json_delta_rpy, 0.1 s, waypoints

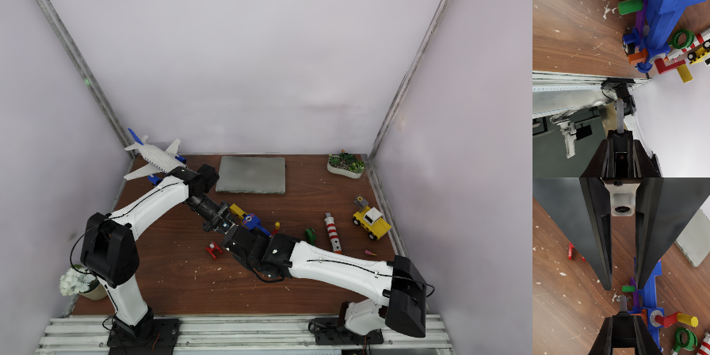R 208 -1 186, 59 29 -76, 71 -63 31, 19. L 242 35 186, -36 -70 -61, 70 -64 32, 24. Camera -120 -53 896, 63 -1 -78, -1 -100 1

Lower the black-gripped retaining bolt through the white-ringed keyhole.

{"right": {"position": {"x": 0.0, "y": -0.3, "z": 0.8}, "rotation": {"roll": -0.3, "pitch": -0.3, "yaw": -0.2}, "grip": 0.05}, "left": {"position": {"x": -0.2, "y": 0.2, "z": 0.0}, "rotation": {"roll": -0.2, "pitch": 0.2, "yaw": 0.1}, "grip": 0.26}}
